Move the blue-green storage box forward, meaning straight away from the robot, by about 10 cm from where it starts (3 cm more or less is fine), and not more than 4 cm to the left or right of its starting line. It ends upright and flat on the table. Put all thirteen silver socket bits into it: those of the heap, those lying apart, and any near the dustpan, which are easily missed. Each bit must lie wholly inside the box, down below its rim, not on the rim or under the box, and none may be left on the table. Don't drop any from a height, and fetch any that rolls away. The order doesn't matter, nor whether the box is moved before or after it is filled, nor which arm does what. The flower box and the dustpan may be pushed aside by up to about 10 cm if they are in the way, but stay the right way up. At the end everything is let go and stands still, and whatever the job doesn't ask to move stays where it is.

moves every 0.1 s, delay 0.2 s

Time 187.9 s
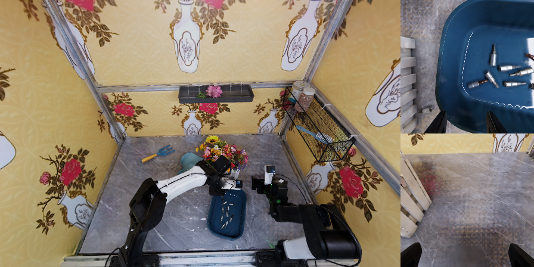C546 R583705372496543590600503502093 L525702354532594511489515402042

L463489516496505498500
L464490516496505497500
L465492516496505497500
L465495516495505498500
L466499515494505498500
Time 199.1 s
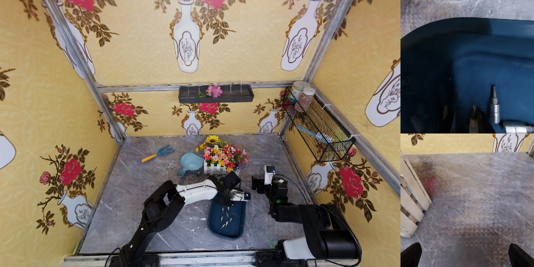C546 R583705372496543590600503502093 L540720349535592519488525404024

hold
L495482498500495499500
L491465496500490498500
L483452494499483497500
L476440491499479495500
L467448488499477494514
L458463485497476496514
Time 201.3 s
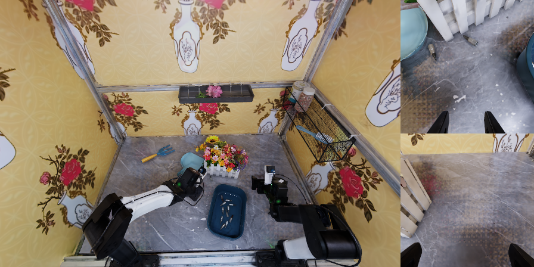C546 R583705372496543590600503502093 L496705360531580552582506443038

L495513538500483487500
L499504533502487488500
L503499530503490489500
L503499526503492491500
L502501523502493492500
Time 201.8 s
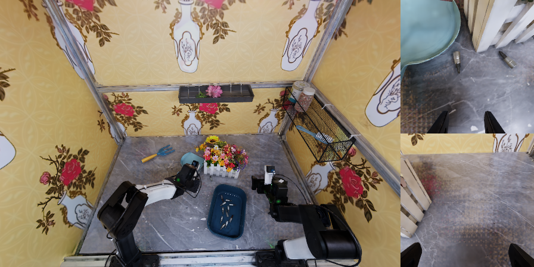C546 R583705372496543590600503502093 L493713372528578556592495460038

L500503519501493494500
L499502514501494495500
L499502512502496496500
L499503511502497497500
L499504512501497497500
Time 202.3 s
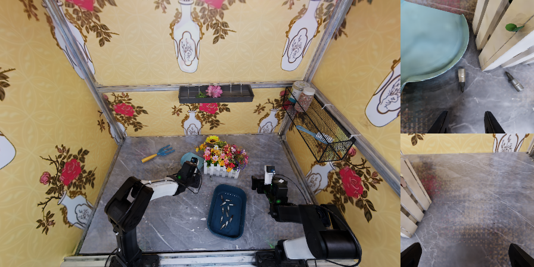C546 R583705372496543590600503502093 L494715378529575559594490466038

L499505512501497497500
L499504511501497498500
L498502508501498498500
L498500506
L497498505
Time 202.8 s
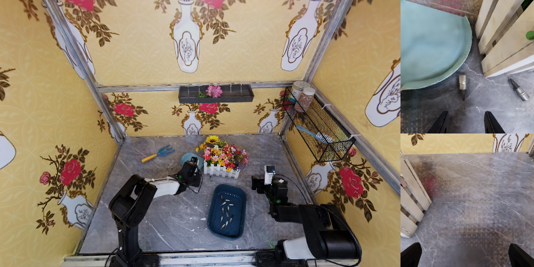C546 R583705372496543590600503502093 L495717380529575559594489468038

L497499505
L497499505
L497499505
L498499504
L499500503
L500500501
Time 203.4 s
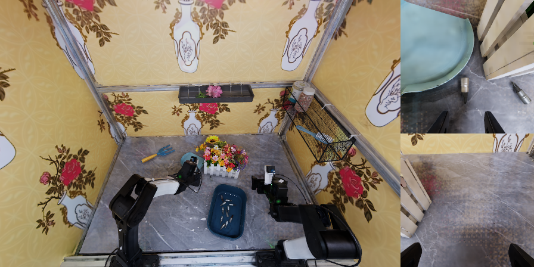C546 R583705372496543590600503502093 L494717381529574560594488469038

hold
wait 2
L502505504
L504508507
L505510508
L504509507
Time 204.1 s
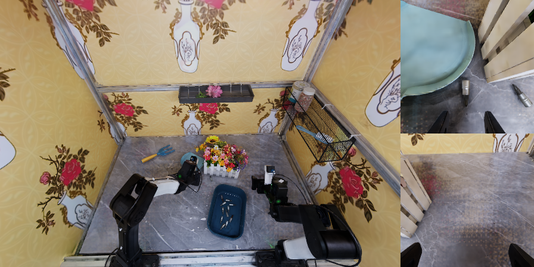C546 R583705372496543590600503502093 L495718383530574561594488469038

L503506505
L503504506
L503504506
L503505506
L503506505
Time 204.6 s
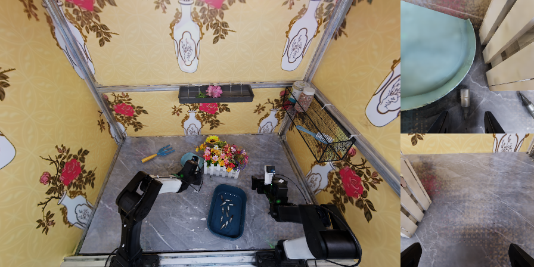C546 R583705372496543590600503502093 L496721385529574560594488469038

L502504503
L501502501
hold
hold
hold
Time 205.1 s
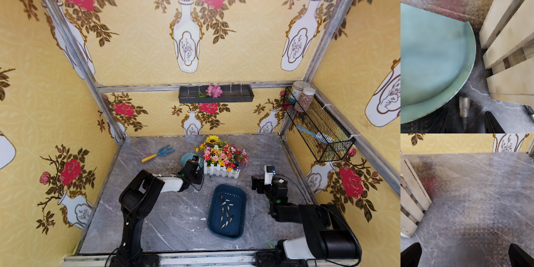C546 R583705372496543590600503502093 L497722386530574561594487469038

hold
L499502499
L499502499
hold
L499502499
L499502499
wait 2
L499502499500500500482
L500503499500500500482
L500503499500500500470
L499503498499500501480
L499502498499500501493
L499502498499500501493
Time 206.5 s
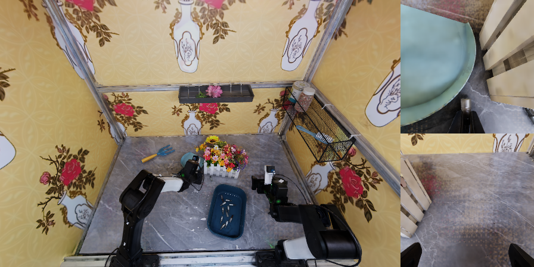C546 R583705372496543590600503502093 L497722387530573561594487469008

L499502498499500501493
L496489489500500500493
L494475481501500499493
L498466470503501496493
L505457467506502494493
L514455467510502491493
L520459465512502489493
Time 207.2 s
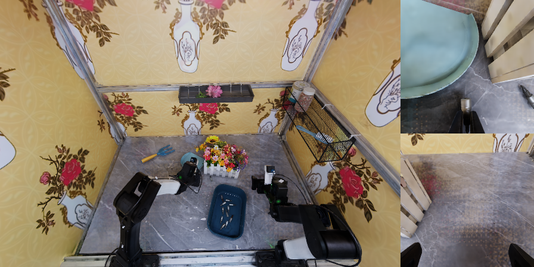C546 R583705372496543590600503502093 L494718380531573561594486469008

L522463466512501489493
L522463470513499488493
L525461474513498489493
L527460475512498489493
L530462476509497491493
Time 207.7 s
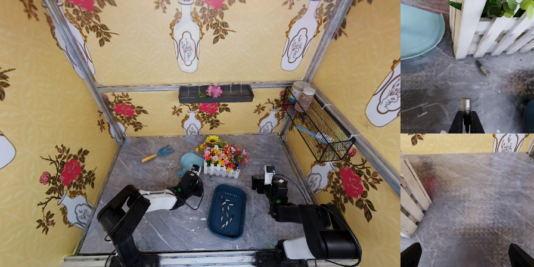C546 R583705372496543590600503502093 L501711365539566565591482463008

L530464477506496493493
L531470479502496497493
L534471482500495500493
L536477486497495503493
L536489486493494507493
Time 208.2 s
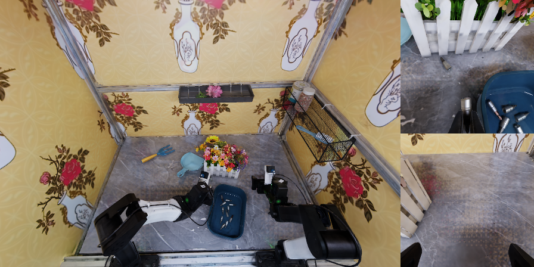C546 R583705372496543590600503502093 L515703354544560567589479461008

L531510487489494512493
L526524487487494515493
L518533488487495515493
L511534491489496513493
L504527493492496510493
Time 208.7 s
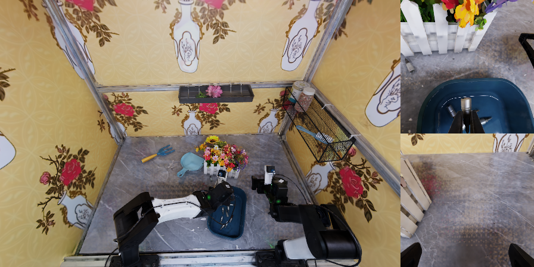C546 R583705372496543590600503502093 L534703351537570561592481466008

L501521494494497508493
L502514495496498505493
L504511496498499503493
L504510496498500502493
L505507496
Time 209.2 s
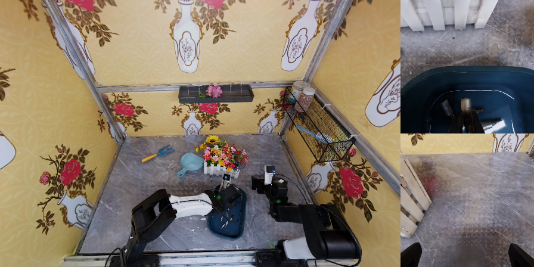C546 R583705372496543590600503502093 L534713350528578556595487470008

L506503498
L508501500
L509501502500500500493
L510501503
L509500502
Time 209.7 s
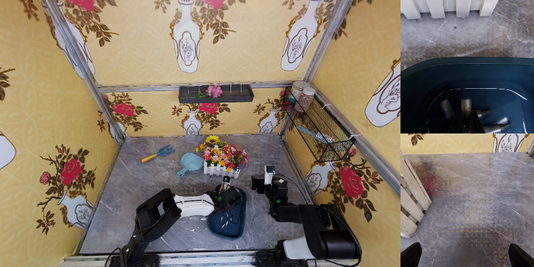C546 R583705372496543590600503502093 L534718350525580554595490471008

L506498500501501499517
L506496499501501499517
L506496498501501499514
L505496498
L505496498
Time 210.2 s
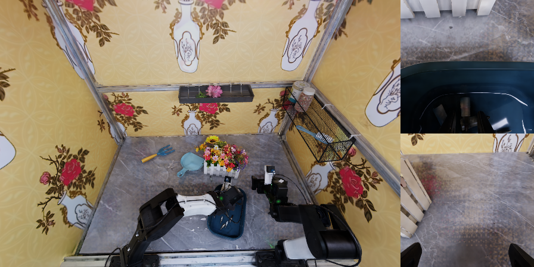C546 R583705372496543590600503502093 L535719350526580554595489471024

L505496498
L504497499
L503496500
L502497501
L502498500
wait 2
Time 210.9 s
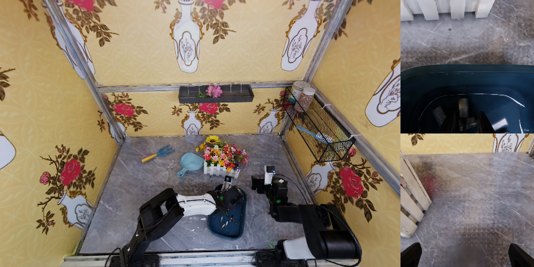C546 R583705372496543590600503502093 L536719350526580554595489471024

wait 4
L500485496501499500500
L500470491503499499500
L496453496506500498500
L490438505508500496500
L481439519510501495512
L472452526510502496512
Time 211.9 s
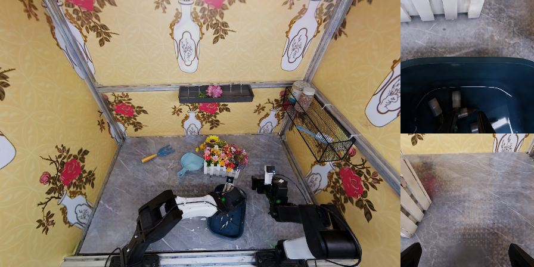C546 R583705372496543590600503502093 L538712348528578556594488468024

L462473533510503499507
L458488533509504500500
L463490531510506499500
L469484530510508497500
L473481530512509495500
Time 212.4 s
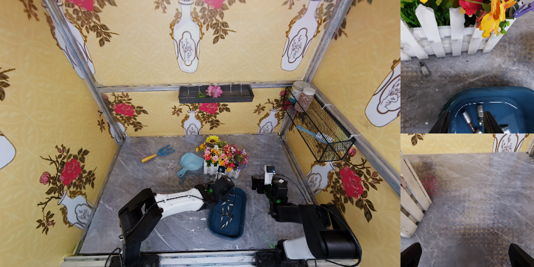C546 R583705372496543590600503502093 L525702359530572563594490467036

L474482531513509495500
L478497526513509495500
L483508522512509496500
L491517514512509496500
L498521511512508497500
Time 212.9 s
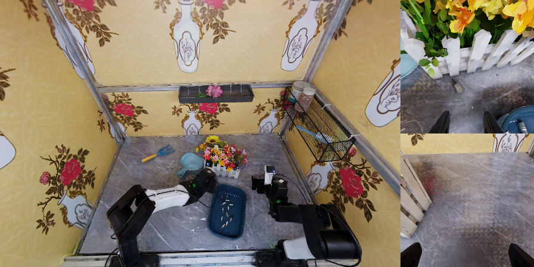C546 R583705372496543590600503502093 L512704369534564568592493461036

L500521507510506498500
L501517505508505498500
L502510506508504497500
L501508505507503497500
L499509503506502498500
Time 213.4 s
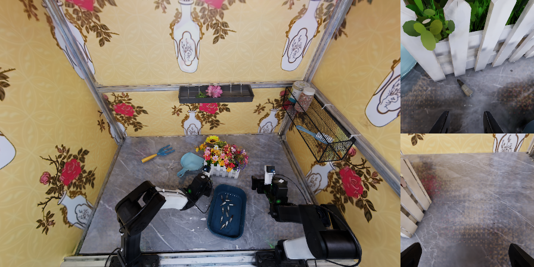C546 R583705372496543590600503502093 L512713371539558572589496455036

L498508502504502499500
L498506503504501499500
L499506503503501500500
L499507504
L500507504
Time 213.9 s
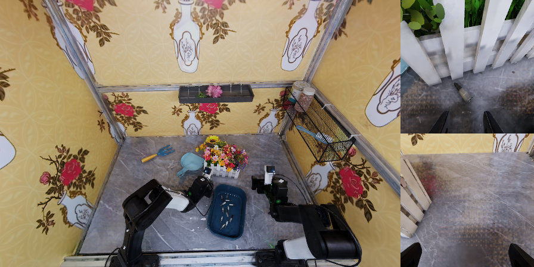C546 R583705372496543590600503502093 L513717373540555573589497454036

L500503505
L500498505503500499500
L501493505504500499500
L501493505503500499500
L500494504503501499500
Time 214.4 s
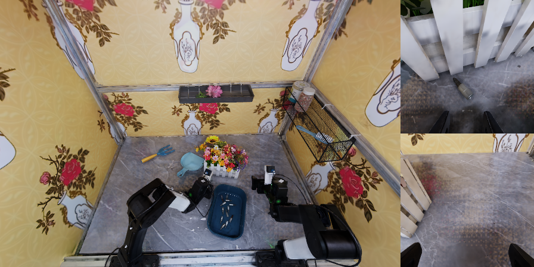C546 R583705372496543590600503502093 L513720373539556573589498454036

L500495504
L500496503
L499498502
L498499501
hold
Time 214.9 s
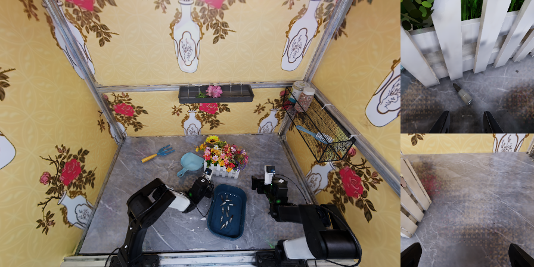C546 R583705372496543590600503502093 L513719373540554574588499453036

hold
L500501499
L500502498
L500501498
L499501498
hold
L499501499
L499501499
L499501499
hold
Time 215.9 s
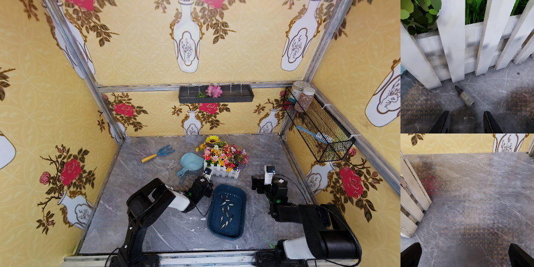C546 R583705372496543590600503502093 L513719374540553574588499453036

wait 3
L502503504500499500500
L505506507500498500500
L506508510
L508508511500497499500
L507504511500497499500
L507502511501497499500
L507502512501497499500
L506504512
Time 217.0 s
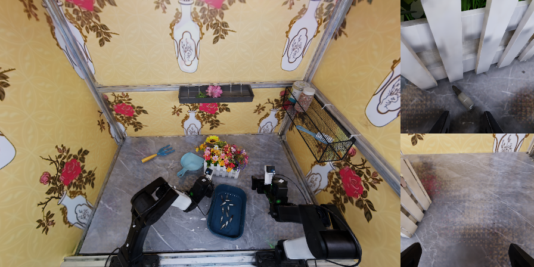C546 R583705372496543590600503502093 L514722375540554574588499453036

L505505511
L503503509
L501502507
L500502506
L500502506
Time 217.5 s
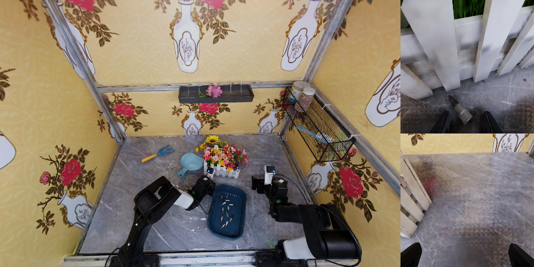C546 R583705372496543590600503502093 L516723377540554574589499453036

L500502506
L500502506
L500502505
L499502503
L499502501
L499502500
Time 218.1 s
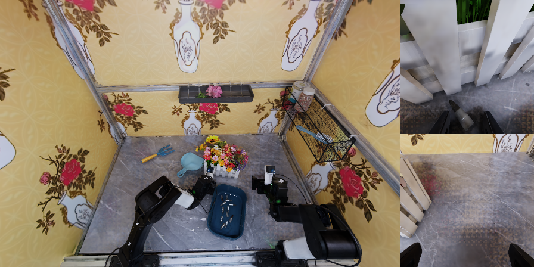C546 R583705372496543590600503502093 L516723379539553575589499455036

L499502499
L499502499
L499502499
L499502499
L499502499
L499502499
L499502499
L499502499
L499502499
L499502499
L499502499
L499502499
L499502499
L499502499
L499502499
L499502499499500500465
L499502499499500500465
L501501498499501500483
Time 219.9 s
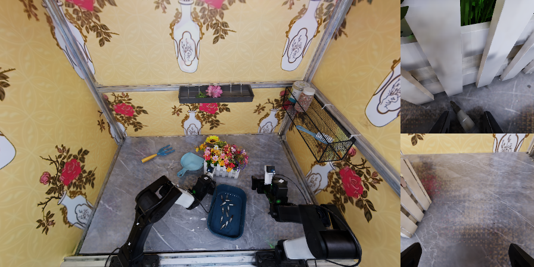C546 R583705372496543590600503502093 L516723379538553576590499456027

L502502498499501500483
L501502498499501500483
L501502498
L501501498
L501501498
L501501498
L501501499
L501501499
L500501499
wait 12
L495494489
L490487479
L484480469499502502490
L481474468499502502490
L491456474499505503490
L500437483499508502490
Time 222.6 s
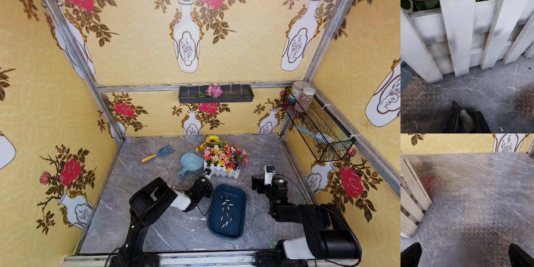C546 R583705372496543590600503502093 L510722371536560572589500455018

L513426488500510501490
L521424488501511501490
L528441483501511502490
L530459475500511504490
L531476472499511504490
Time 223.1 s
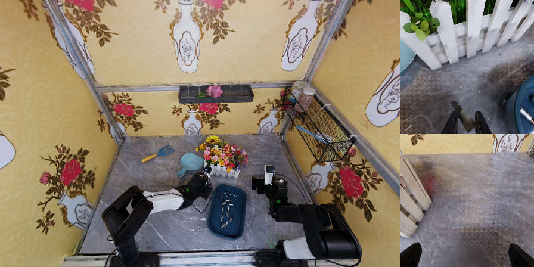C546 R583705372496543590600503502093 L511706363540568562584500446018

L532481474500511502490
L534484478502510499490
L536488480502510498490
L537494481502510498490
L538497482502510497490
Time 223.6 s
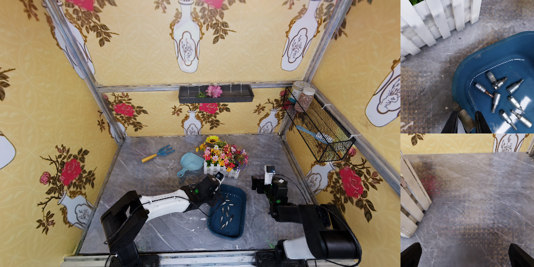C546 R583705372496543590600503502093 L521706348542578546573501432018

L539497483502509496490
L541496483503509494490
L542497485503509493490
L540496488504508492490
L535492495505505491490
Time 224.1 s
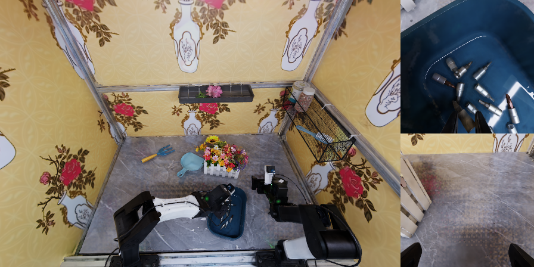C546 R583705372496543590600503502093 L529713337542584534564499423018

L533490500506504490490
L532488504506503489490
L533488507507503489490
L531489506507502489490
L528490505506502490490
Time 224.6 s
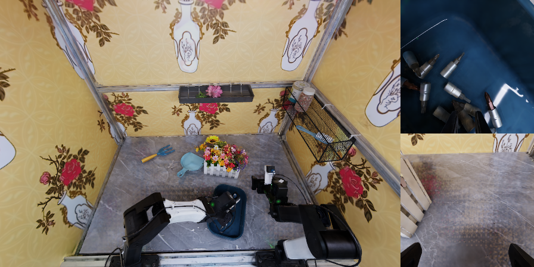C546 R583705372496543590600503502093 L534719331542586527558497419018

L525492506506502491490
L523495507506502492490
L522497507505502493490
L521499506505502494490
L519500505505502495490
